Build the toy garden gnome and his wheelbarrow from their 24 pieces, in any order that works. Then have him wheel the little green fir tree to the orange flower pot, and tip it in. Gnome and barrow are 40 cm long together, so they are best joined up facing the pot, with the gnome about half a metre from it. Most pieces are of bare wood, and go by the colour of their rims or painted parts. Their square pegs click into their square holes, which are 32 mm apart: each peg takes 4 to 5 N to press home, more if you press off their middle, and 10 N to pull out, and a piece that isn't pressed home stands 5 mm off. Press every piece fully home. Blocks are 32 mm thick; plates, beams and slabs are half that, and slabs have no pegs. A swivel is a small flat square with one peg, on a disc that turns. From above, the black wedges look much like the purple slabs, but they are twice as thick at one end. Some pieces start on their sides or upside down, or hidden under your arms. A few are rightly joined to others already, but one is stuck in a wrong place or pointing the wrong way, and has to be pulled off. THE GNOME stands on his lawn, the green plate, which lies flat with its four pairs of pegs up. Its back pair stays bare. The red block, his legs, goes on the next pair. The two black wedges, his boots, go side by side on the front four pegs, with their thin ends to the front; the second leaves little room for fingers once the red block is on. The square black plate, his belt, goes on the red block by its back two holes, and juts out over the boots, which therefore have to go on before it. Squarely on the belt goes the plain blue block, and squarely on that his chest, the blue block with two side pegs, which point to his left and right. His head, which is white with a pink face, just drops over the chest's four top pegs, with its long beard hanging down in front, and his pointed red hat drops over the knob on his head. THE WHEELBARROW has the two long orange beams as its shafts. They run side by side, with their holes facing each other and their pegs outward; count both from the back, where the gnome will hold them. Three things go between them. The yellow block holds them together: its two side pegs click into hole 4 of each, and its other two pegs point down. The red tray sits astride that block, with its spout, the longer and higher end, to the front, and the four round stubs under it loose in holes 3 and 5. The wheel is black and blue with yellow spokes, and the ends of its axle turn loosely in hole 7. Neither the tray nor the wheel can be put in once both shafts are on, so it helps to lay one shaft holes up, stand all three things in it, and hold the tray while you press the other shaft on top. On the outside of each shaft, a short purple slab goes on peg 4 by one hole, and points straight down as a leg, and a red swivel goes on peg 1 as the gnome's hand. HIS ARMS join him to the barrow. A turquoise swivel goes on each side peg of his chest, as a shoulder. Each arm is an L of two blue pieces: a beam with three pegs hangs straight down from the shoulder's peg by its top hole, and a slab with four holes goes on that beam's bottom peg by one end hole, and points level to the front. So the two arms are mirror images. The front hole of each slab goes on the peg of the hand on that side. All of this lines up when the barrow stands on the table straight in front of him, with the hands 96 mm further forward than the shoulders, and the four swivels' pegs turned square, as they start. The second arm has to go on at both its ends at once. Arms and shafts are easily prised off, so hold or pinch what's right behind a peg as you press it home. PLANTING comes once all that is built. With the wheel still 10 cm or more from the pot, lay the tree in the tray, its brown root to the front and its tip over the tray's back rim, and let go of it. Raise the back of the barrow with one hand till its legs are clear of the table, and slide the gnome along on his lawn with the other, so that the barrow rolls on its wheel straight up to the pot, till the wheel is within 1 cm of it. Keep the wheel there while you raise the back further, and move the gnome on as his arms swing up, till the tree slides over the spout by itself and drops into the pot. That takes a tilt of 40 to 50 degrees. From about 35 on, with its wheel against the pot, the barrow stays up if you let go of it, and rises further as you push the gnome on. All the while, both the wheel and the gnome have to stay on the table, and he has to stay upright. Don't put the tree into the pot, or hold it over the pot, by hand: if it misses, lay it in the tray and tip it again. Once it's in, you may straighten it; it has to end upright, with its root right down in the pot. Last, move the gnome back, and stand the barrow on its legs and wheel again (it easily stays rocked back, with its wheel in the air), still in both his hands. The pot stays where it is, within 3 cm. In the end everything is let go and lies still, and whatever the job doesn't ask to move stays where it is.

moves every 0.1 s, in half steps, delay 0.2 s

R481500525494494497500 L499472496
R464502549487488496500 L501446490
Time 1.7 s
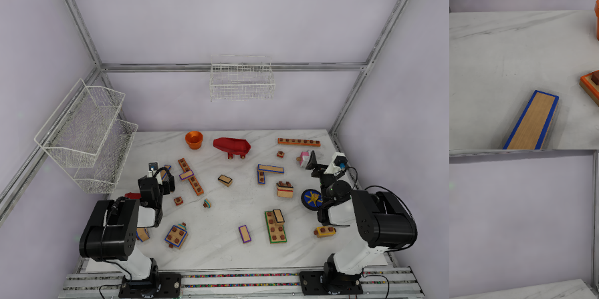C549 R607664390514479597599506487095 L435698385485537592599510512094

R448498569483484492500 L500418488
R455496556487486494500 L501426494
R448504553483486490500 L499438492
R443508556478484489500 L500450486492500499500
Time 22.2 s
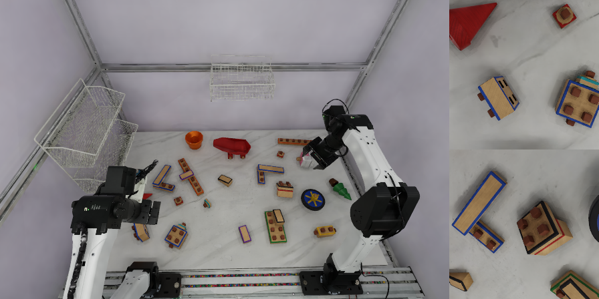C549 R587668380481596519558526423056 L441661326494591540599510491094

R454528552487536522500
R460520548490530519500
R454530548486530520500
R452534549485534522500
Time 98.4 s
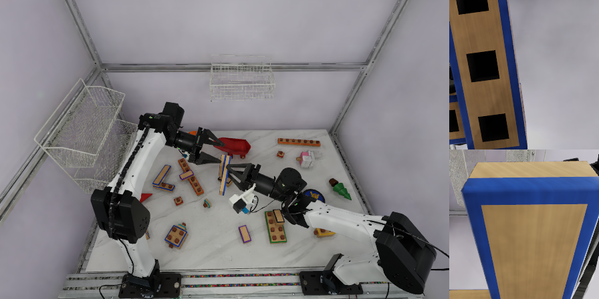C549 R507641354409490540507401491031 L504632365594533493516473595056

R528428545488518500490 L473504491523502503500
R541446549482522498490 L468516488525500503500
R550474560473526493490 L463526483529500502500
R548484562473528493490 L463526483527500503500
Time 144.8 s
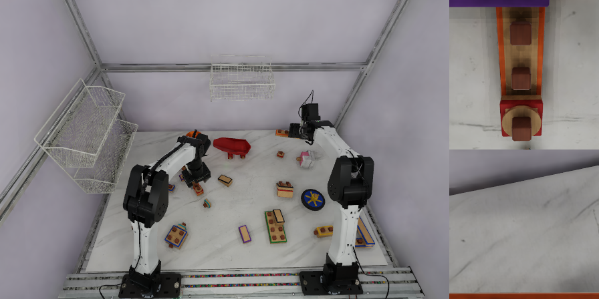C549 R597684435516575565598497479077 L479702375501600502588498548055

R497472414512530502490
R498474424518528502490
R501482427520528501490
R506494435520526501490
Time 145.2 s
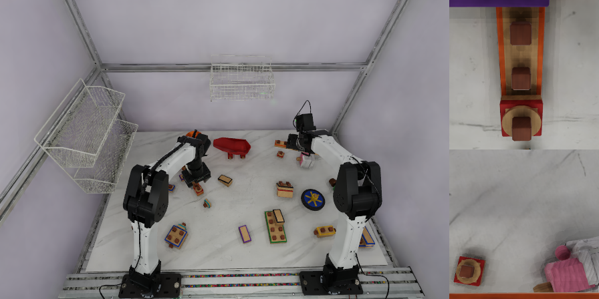C549 R594688418523578558595495469077 L479702375501600502588498548055

R506502441520524501490
R507506445520522501490
R508514455522520501490
R508520465522518501490
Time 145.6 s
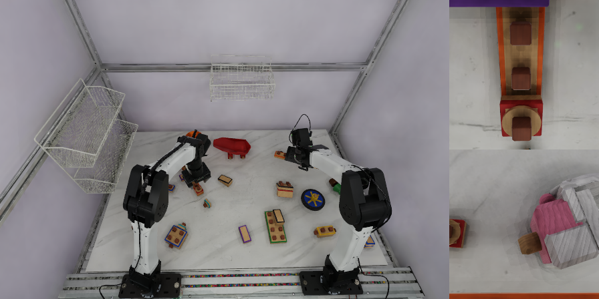C549 R593696406529577556592494461077 L479702375501600502588498548055

R507520475522516501490
R507500489522514501490
R506496501522512501490
R505496507520510501490
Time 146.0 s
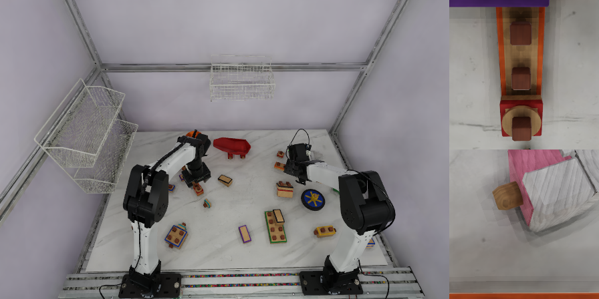C549 R594706397533576556590493457077 L479702375501600502588498548055

R506504503516510502490
R506512499510508501490
R506516497508508501490
R505512495506506499490
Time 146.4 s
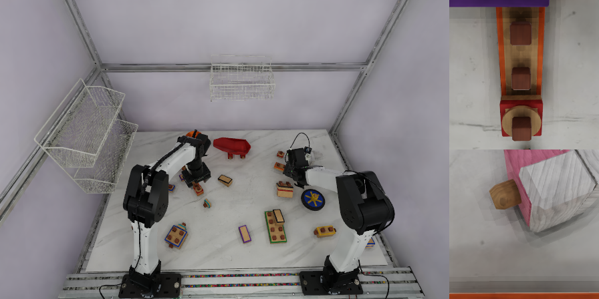C549 R594709398533573560589497454077 L479702375501600502588498548055

R505508495506506499490
R505506495506506499490
R505508495506506499490
R505510493506506499490
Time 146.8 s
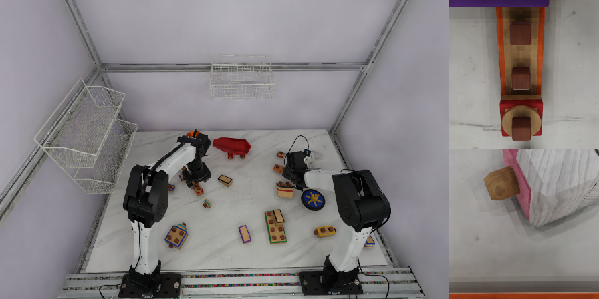C549 R594712398534573560589497454077 L479702375501600502588498548055

R505506493504506499490
R507504491502506500490
R509502489500506498490
R508502487500506498490
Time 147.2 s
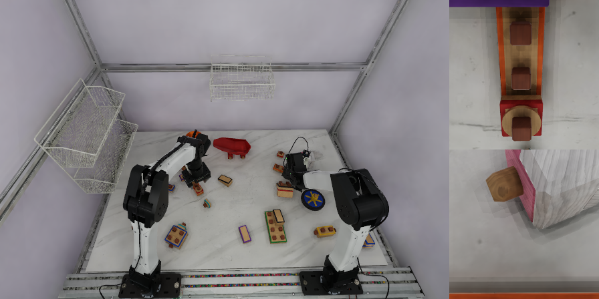C549 R593713399533571562589499454077 L479702375501600502588498548055

R508502487500506498490
R508502487500506498490
R508502487500506498490
R508502487
R508502487
R509502489
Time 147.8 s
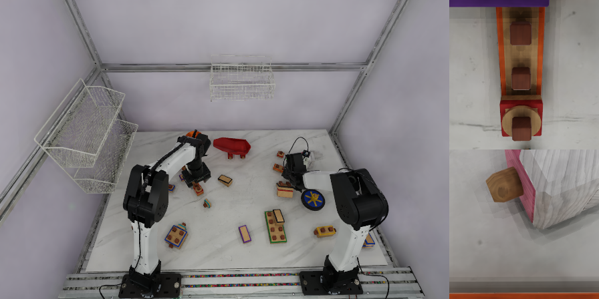C549 R593713399534571562588499453077 L479702375501600502588498548055

R507502489
R507502489
R507502489
R507502489
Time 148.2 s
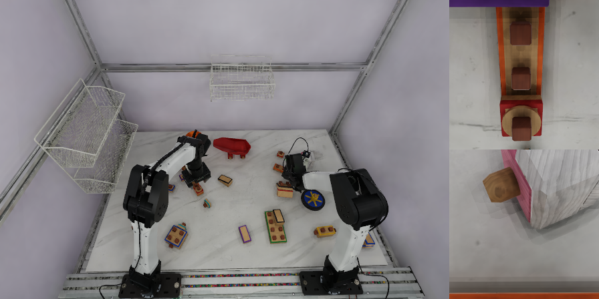C549 R594713398535570562588499452077 L479702375501600502588498548055

R505502489
R505502489
R505502489
R505502491
R505502489
R505502491
R503502492
R503502492
R503502492
R503502492
R503502492
R501502496
R500500502500500500490
R498500502500498500514
R500500502500500500513
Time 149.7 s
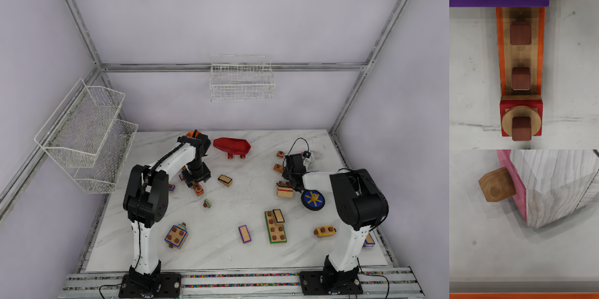C549 R594713398536570562587499451077 L479702375501600502588498548055

R500500502500500500512
hold
hold
hold
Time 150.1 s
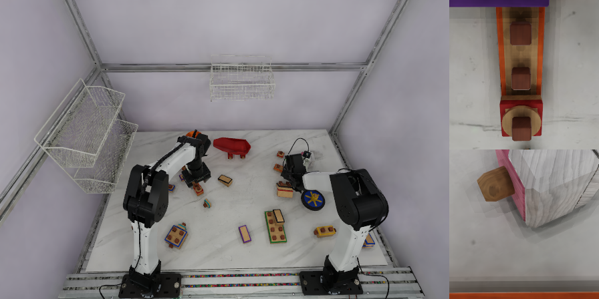C549 R594713398536570562587499451089 L479702375501600502588498548055

R499500504
R499500504
R496500502
R496500502
R494488497
R493474491
R474438473498496500500
R455404461498492502500
R433398466497486504500
R424412475493482507500
R423434482489480507500
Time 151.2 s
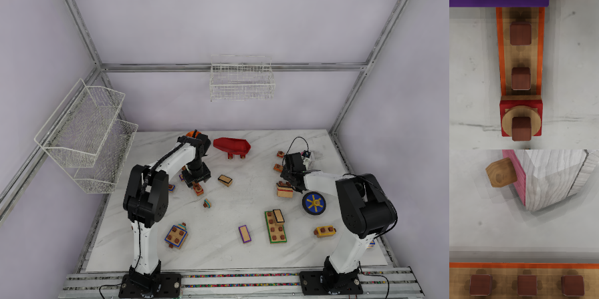C549 R590706392534572560588497453089 L479702375501600502588498548055

R418454476483478508467
R411460469483476510467
R405458470483474512482
R405458464484474514500
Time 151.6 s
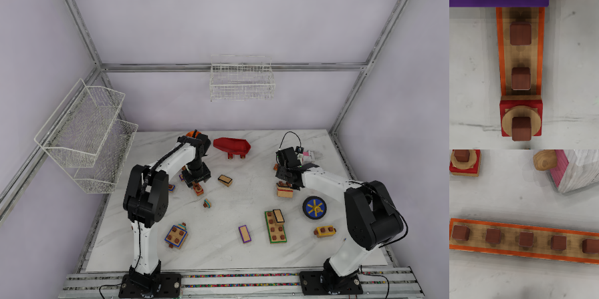C549 R579698388528577557592495462066 L479702375501600502588498548055

R406460462484474514500
R406462458482474514500
R409466451482474514500
R411468447480474515500
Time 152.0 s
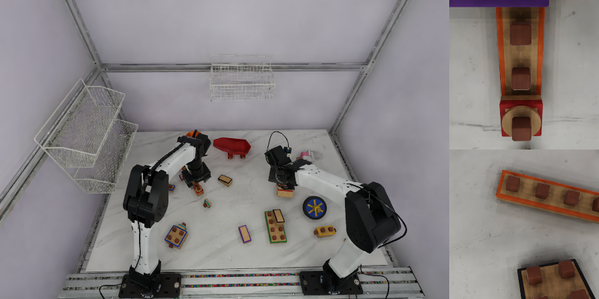C549 R567696382519584552597493475056 L479702375501600502588498548055

R414472443479474513500
R415474438477476513500
R419478436477476511500
R421484432477476511500
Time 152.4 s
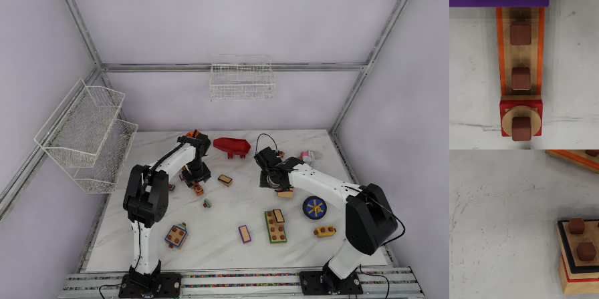C549 R555693373510589544599494488056 L479702375501600502588498548055

R444490453483484508500
R447494448481484509500
R444494445479484507500
R433496432477478507500
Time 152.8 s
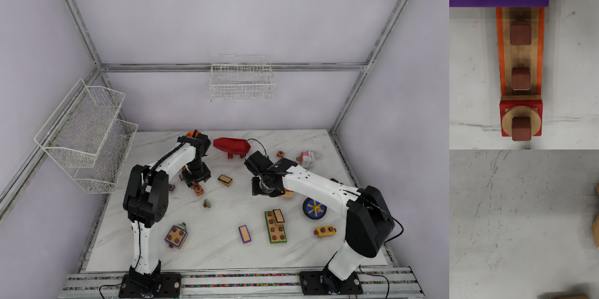C549 R546692363505594535600495499056 L479702375501600502588498548055

R431500420474476505500
R439506415472478506500
R445508414472480504500
R449512414472480504500
